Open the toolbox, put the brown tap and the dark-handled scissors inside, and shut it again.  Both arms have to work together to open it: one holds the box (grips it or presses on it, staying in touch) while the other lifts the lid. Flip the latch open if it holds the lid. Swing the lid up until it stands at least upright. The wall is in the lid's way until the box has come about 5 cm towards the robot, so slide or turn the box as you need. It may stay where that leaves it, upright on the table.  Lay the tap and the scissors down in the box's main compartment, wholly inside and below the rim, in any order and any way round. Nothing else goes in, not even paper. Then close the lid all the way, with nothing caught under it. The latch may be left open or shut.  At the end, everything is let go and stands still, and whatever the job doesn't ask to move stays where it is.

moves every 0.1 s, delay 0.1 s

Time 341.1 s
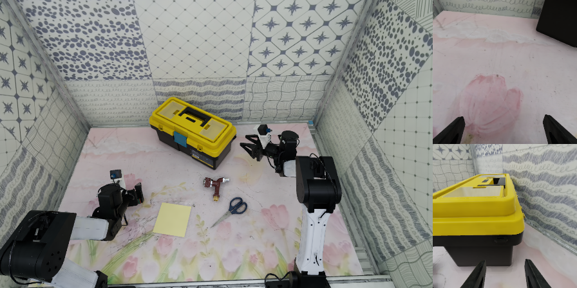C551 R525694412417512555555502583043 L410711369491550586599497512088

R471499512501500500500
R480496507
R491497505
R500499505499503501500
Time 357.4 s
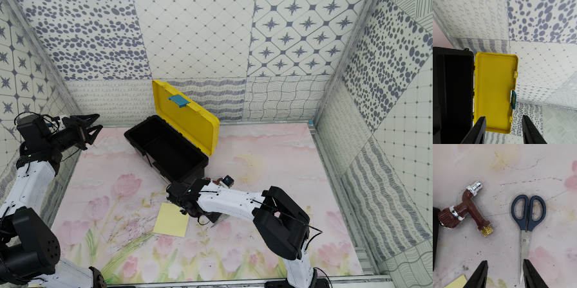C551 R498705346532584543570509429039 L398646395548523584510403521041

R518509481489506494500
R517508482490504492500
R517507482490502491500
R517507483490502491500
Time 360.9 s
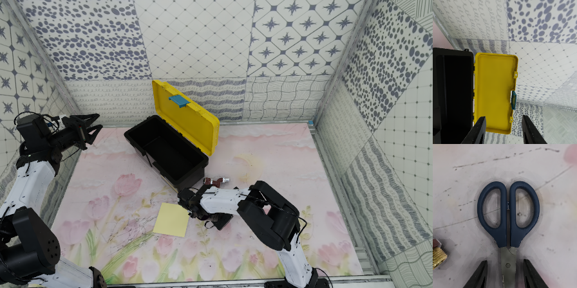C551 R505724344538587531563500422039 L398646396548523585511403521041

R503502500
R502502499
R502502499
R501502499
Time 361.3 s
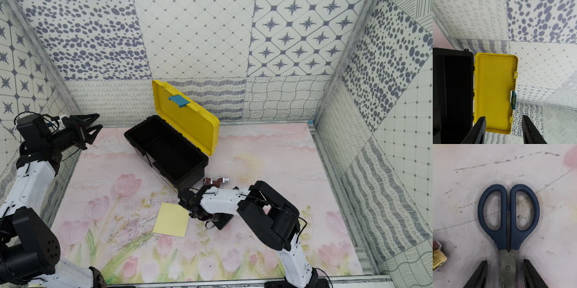C551 R506724344539586532563500423039 L398646396548523585511403521041

R501502499
R501502498
R501502498
R501502499
R500502498
R500502498
R500502498
R500502498498501500460
R500502498498501500460
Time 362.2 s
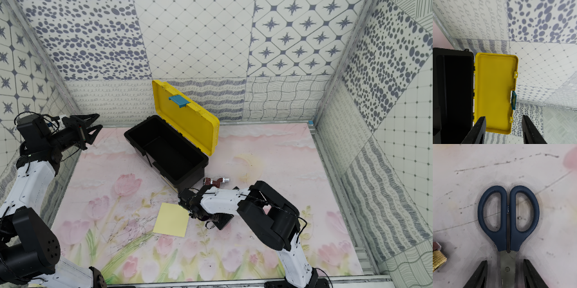C551 R506724345540586532563500423029 L398646396548523585511403521041

R499502498498501500483
R499501498498501500485
R499501498498500500485
R499501498498500500485
R499501498
R499501498
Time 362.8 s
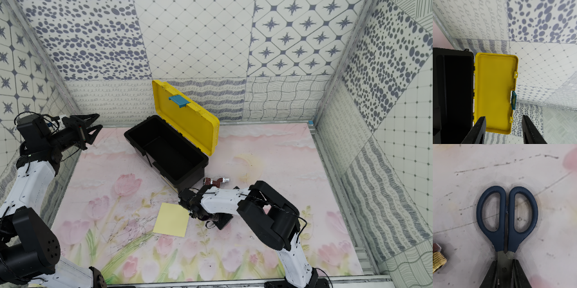C551 R506724345540586532563500423016 L398646396548523585511403521041

R500501498
R500501498
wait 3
R500491499
R500481499
R498458503502492498490
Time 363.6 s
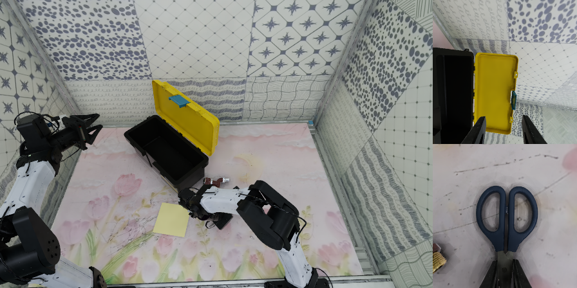C551 R507724344540586531563499422016 L398646396548523585511403521041

R495437509505485497490
R484416518510474497490
R474401526515467498490
R462400529517459497490
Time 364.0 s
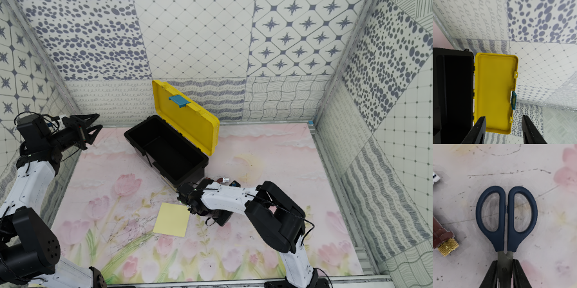C551 R506716344539587530569494428016 L398646396548523585511403521041

R456405529518455495490
R450416532517452494490
R444422534517450496490
R438430542516448499490
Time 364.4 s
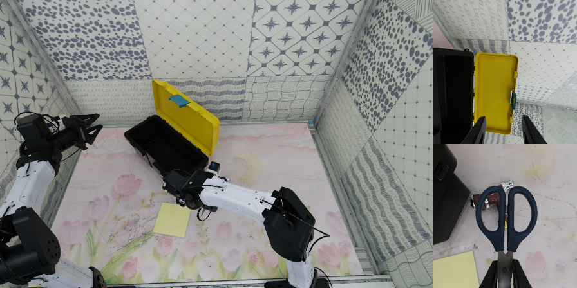C551 R490694350519585549595498468016 L398646396548523585511403521041

R432437547515447502490
R429449556513447503490
R430462564512448503490
R437474570512452504490
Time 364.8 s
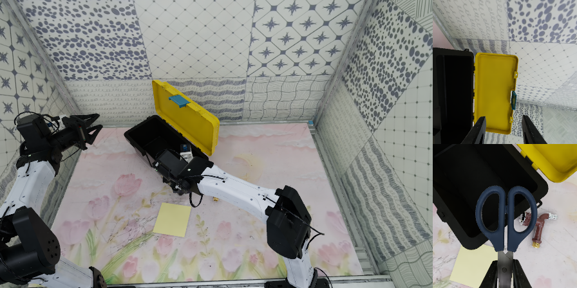C551 R472683361491584554598499518016 L398646396548523585511403521041

R443477571513454506490
R454476565514460507490
R462473560515466509490
R473470550514474509490
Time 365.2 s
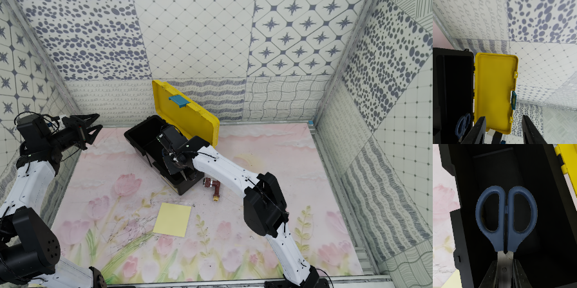C551 R459688381470584545584501555016 L398646396548523585511403521041

R481469544514480508490
R488468529512487507490
R490469516511492506490
R491469507510496505490
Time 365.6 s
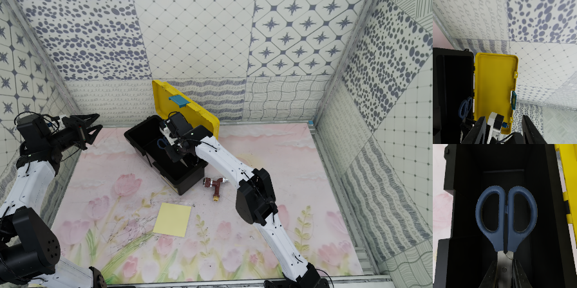C551 R457689393459581541573502568016 L398646396548523585511403521041

R490467508511498505490
R490467508511499505490
R490467508511499506490
R490467508510500506490
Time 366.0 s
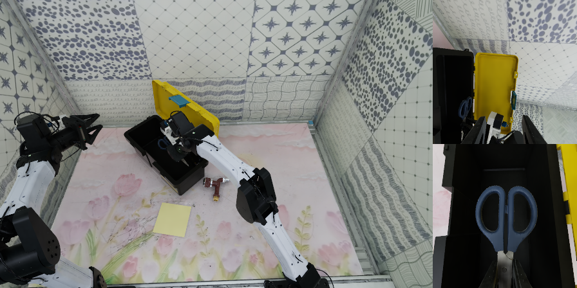C551 R457689393458581540571502570016 L398646396548523585511403521041

R491468508509500506490
R494471507508500505490
R497478506506501504490
R501487503503501502490
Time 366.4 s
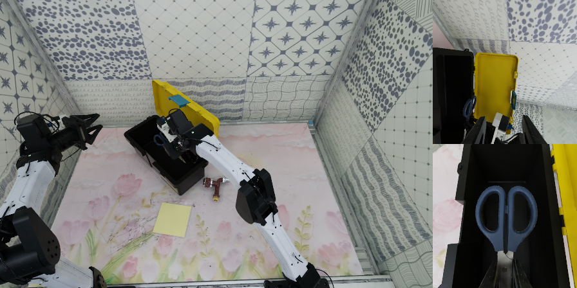C551 R454684394454577544570501571016 L398646396548523585511403521041

R502492501
R502495500
R502499500
R502500500
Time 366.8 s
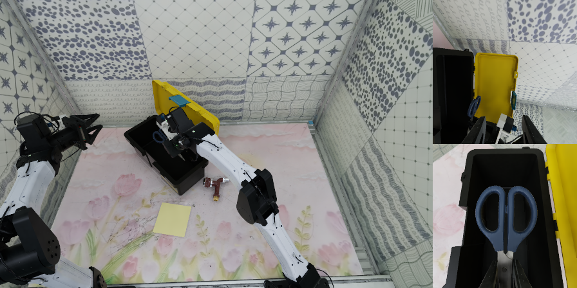C551 R454681395453575546571500571016 L398646396548523585511403521041

hold
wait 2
R502501499
R502502499
R502503499
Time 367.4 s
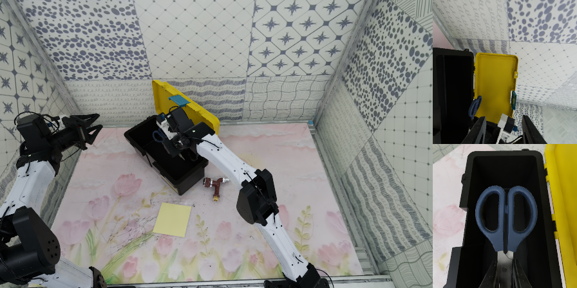C551 R454681395453575547571500571016 L398646396548523585511403521041

R501503499
R501502499
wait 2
R500507501
R499513502500501499490
R498532502498501497490
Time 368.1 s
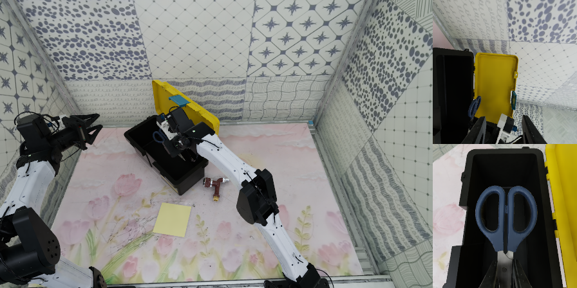C551 R454681395454576546571500571016 L398646396548523585511403521041

R497548503496501496490
R497560503494501495490
R496569503493501494490
R495579504492500493490
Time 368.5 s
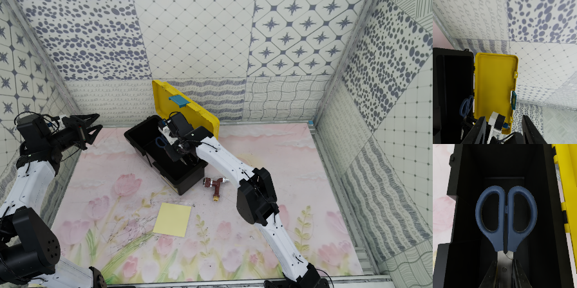C551 R455689394457578544571500570016 L398646396548523585511403521041

R496588503491500492490
R497586502491500491490
R498577501492500492490
R497563501494500494490
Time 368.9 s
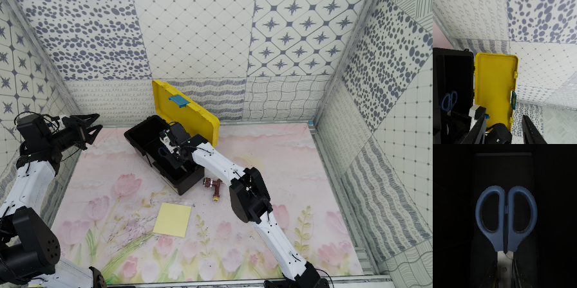C551 R454707395462584539571500570016 L398646396548523585511403521041

R496551502495500496490
R496536502497500497490
R497529500497500498490
R500527497497500497490
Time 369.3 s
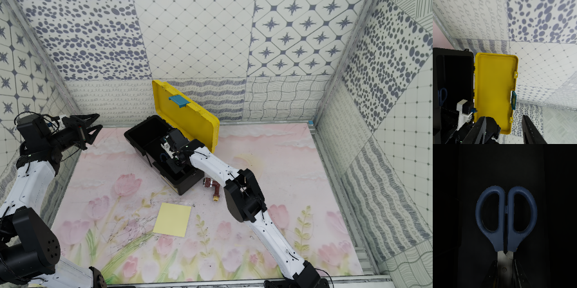C551 R454715396464586537572500570016 L398646396548523585511403521041

R500527496496500497490
R500527496496500497490
R501527496496500497490
R501526495496500497490
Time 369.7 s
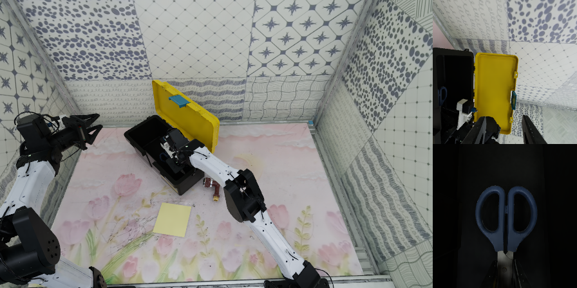C551 R453716397464586537572499570016 L398646396548523585511403521041

R501520495497500498490
R500510497
R500503498
hold
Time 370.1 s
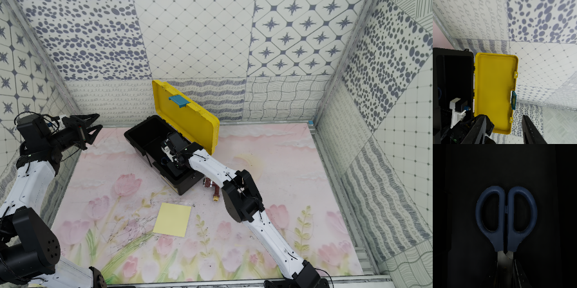C551 R454722396466587535572500570016 L398646396548523585511403521041

hold
hold
hold
hold
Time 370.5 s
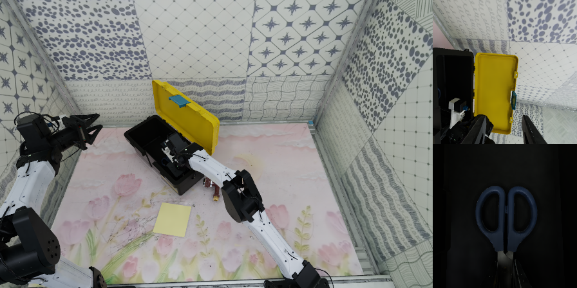C551 R454722395467588535572500570016 L398646396548523585511403521041

hold
hold
hold
R500499500500500500516
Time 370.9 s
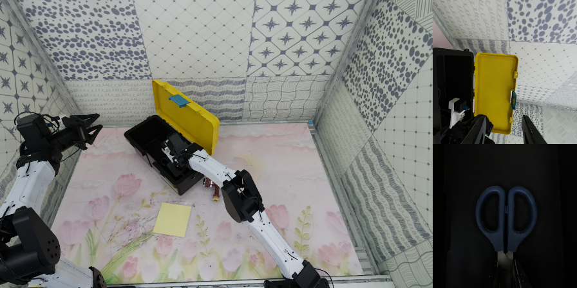C551 R454722395466587535572500570016 L398646396548523585511403521041

R500499499500500500516
R500499499500499500514
hold
R500497500
